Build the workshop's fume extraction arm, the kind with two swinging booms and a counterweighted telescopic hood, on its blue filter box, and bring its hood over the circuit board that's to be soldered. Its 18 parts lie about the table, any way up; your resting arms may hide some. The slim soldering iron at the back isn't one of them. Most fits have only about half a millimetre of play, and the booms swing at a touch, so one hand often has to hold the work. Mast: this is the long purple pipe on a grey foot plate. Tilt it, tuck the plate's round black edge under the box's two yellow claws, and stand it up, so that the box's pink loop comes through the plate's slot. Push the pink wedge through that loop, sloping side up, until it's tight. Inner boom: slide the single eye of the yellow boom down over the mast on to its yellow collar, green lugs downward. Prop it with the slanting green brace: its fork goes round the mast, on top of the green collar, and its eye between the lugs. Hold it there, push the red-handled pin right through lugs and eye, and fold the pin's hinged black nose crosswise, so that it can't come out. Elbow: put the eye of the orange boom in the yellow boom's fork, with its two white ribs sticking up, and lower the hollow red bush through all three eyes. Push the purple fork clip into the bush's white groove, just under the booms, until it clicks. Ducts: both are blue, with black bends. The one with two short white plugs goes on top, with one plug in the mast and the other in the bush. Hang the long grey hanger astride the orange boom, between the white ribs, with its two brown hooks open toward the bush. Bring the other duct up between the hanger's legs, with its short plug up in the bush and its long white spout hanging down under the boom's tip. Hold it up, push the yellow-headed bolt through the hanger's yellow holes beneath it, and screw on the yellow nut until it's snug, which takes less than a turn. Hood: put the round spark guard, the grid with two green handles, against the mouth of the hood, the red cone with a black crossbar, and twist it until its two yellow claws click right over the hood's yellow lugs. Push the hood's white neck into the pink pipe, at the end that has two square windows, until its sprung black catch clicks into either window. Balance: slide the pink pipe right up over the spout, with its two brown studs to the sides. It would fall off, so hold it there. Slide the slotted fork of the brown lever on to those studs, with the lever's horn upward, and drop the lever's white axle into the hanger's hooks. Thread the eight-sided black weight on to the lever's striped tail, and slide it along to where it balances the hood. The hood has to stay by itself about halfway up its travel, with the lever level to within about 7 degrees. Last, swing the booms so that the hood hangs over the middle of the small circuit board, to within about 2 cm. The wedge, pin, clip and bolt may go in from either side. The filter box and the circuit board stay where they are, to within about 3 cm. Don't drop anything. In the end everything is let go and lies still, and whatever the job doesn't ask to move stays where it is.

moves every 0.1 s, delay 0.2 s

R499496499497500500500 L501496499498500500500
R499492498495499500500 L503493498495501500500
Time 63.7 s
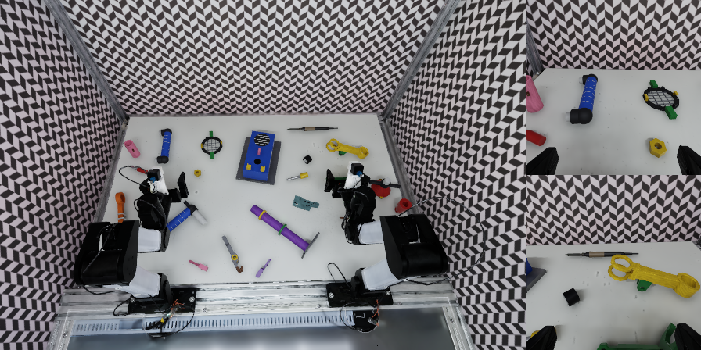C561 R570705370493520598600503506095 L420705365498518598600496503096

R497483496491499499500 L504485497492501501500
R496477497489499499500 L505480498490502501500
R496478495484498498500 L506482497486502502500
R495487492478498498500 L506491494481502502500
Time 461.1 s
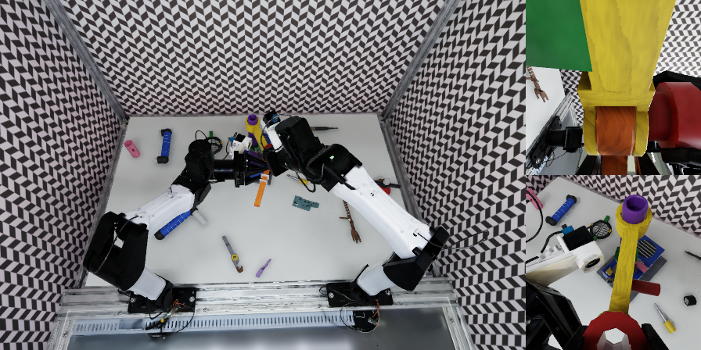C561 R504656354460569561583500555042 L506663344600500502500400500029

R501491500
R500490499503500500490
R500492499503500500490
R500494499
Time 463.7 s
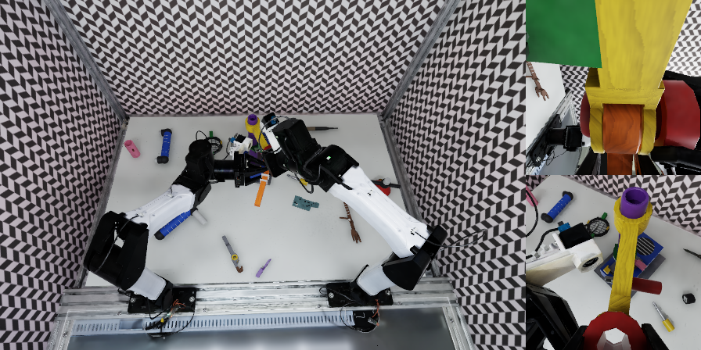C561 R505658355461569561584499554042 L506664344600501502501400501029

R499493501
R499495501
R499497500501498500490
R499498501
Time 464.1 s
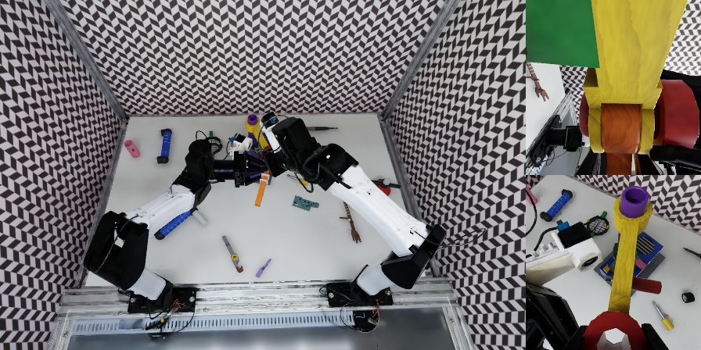C561 R505658355462570561584498554042 L506664344600501502501400501029

R499500501
R499502500
hold
R499502500
R499502500
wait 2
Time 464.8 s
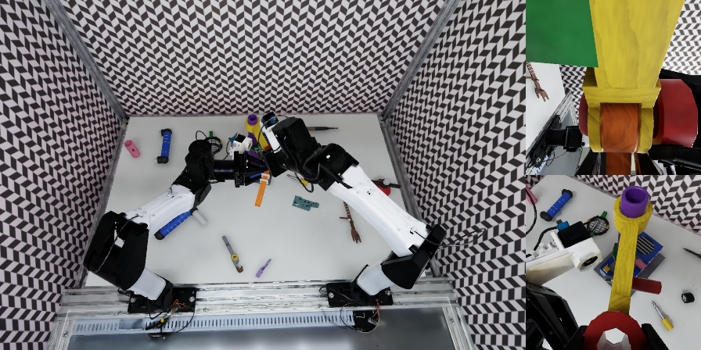C561 R505658355462570561584498555042 L506663344600500502500400500029

R499502500
hold
hold
R499502500
R499502500
R499502500
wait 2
R499499500502499501490
R499497500
R500494501
R500492501
R500492501
R500492501
R500494501
R500496501
R500497501
R499499501
R499501501
R499503501502499502490
R499503501
R499503501
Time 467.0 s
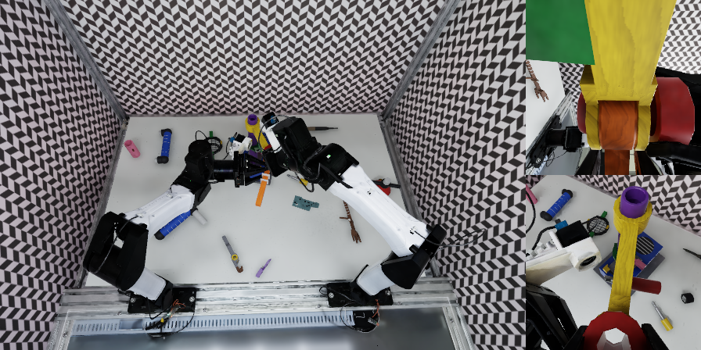C561 R505658355462570561584498555042 L506663344600500502500400500029

R499503501
R499503501
R499503501
R499502501
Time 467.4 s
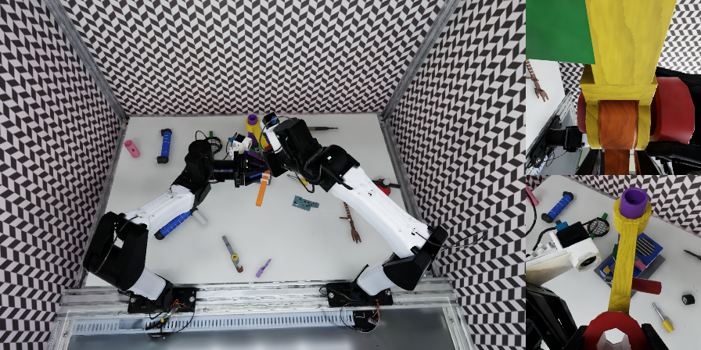C561 R505658355461569561584499555042 L506663344600500502500400500029

R499503501
R499503501
R499503501
R499503501
R499503501
R499503501
R499503501
R499499500
R500496500
R500494500
R500492501
R500492500501499500514
R500492500501499501508
R500492500502499501507
R498492495
R498491492501497502500
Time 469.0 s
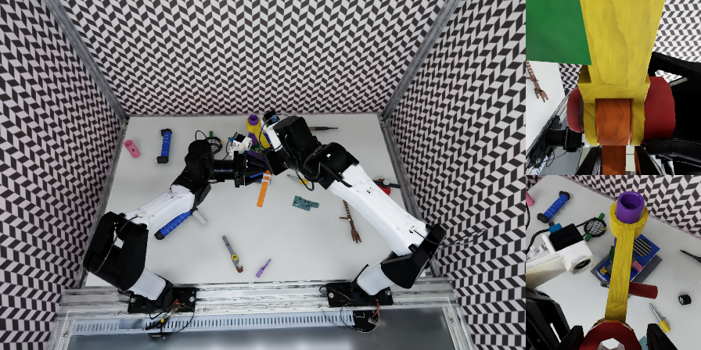C561 R505658357463569562584497554051 L506663344600500502500400500029

R498491492501498502500
R499491493500498502500
R501489494
R501487494
R502488495
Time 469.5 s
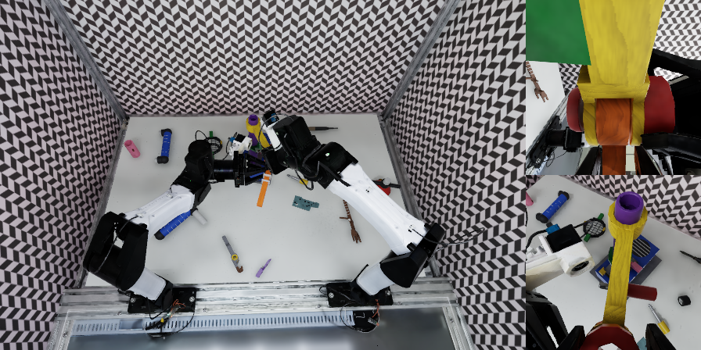C561 R505658357462569562584497554050 L506663344600500502500400500029

R502492496
R502496496
R502496497
R502496497
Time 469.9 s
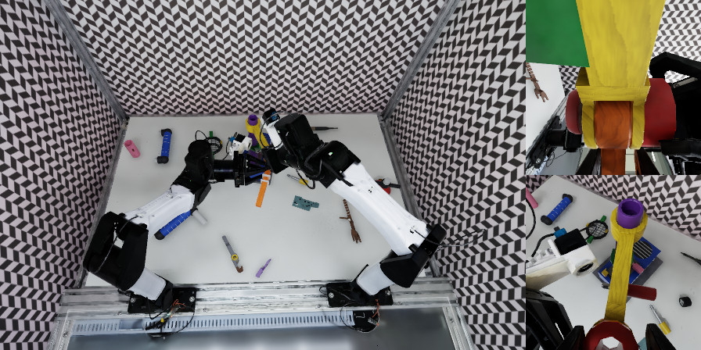C561 R505656356461569561583498555050 L506663344600500502500400500029

R502495497
R501495498
R501495498
R501496499
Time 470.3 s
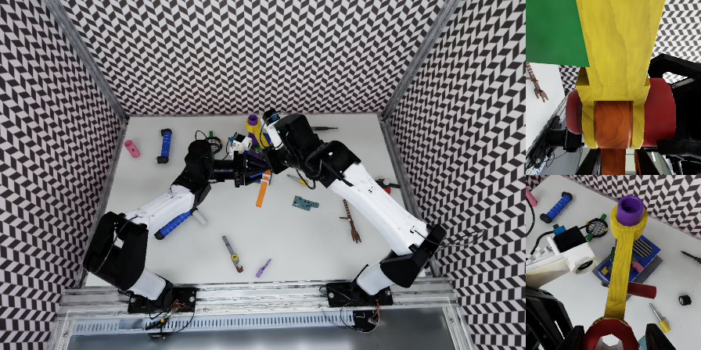C561 R505657356461569561583498555050 L506663344600500502500400500029

R500497499
hold
hold
hold
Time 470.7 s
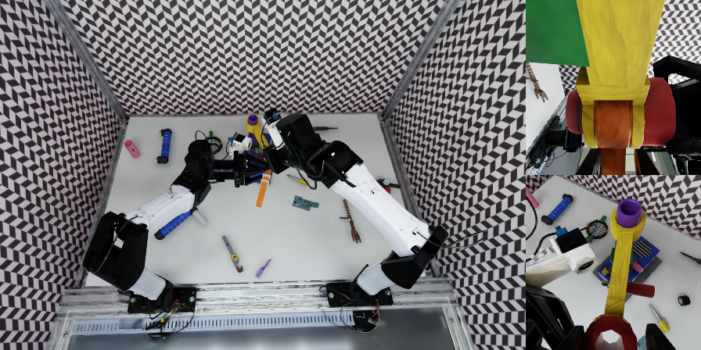C561 R506655356461569561583498555050 L506663344600500502500400500029

hold
R501496495 L493501501
R503492490 L486501502
R506487479501496500500 L479502502500499502500
R508484470501492501500 L473503501501499503500
R510489461501485499500 L474506499502500507500
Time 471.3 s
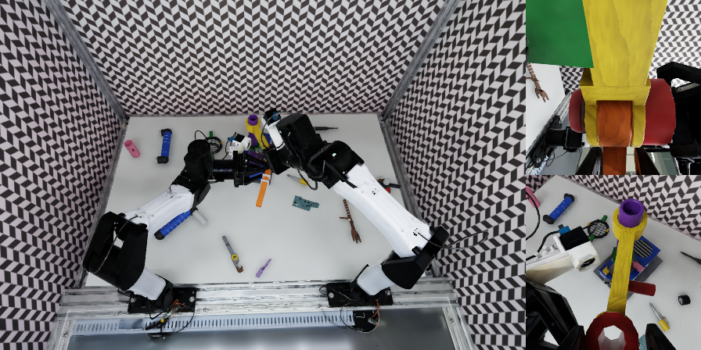C561 R506654354460569561583498556050 L504663345600501503501400500029

R509500455500480495500 L477510497502500510500
R505513467498483493500 L485511496500501509500
R504522470497481490500 L483510495501500510500
R507529470497479487500 L480510494501500511500
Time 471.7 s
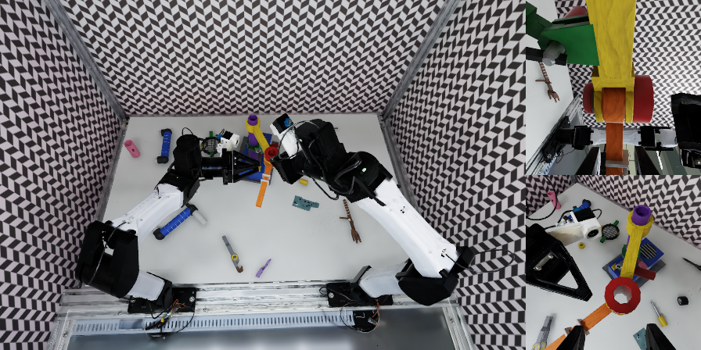C561 R510646343451564559576497565050 L497663346600506506506400498029

R511534466497476484482 L473508495502498513531
R514533464499475484482 L470507494503498515531
R512535465499475483491 L465510492503497518517
R510539465498474482500 L462514491503496521500
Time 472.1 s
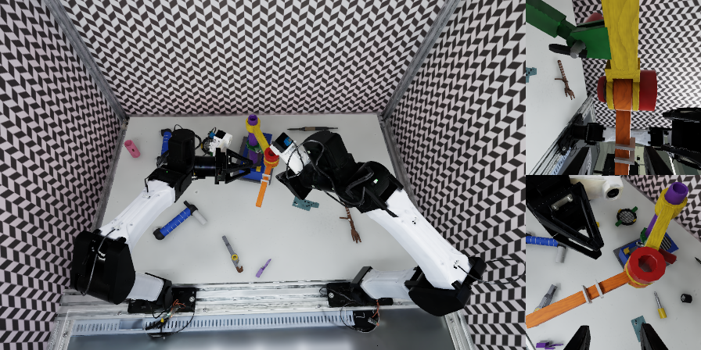C561 R513651333448570549561491579037 L491663346598517509517402496051

R507543468498474481500 L458518489502495524500
R505545467497474481500 L456520488502495526500
R504546467497474481500 L455520488502495527500
R503545467496474482500 L455520489502496527500
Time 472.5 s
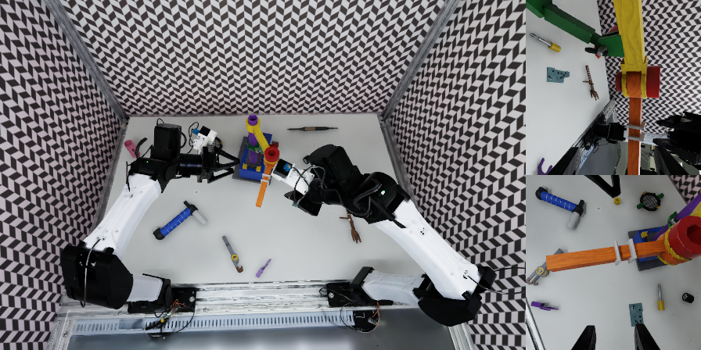C561 R517659324449577538538482590032 L480663346593534516536407492060

R501546467496475482500 L454520490502496527500
R500547466496475482500 L454520492502496528500
R498547466496475483500 L454519492502495527500
R498546468497476483500 L454518493502495527500
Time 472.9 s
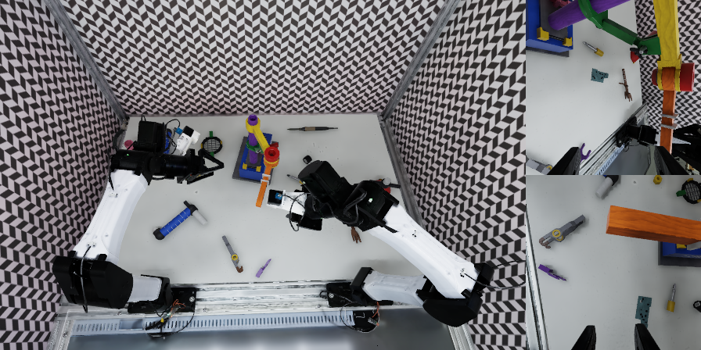C561 R517668316453584526515478596032 L469666345582553523556418491060

R500535478497483487500 L466514493501497520500
R498536480498484486500 L466512494501497520500
R496540479498483484500 L463511495502496520500
R497538481498485485500 L468509496502496517500
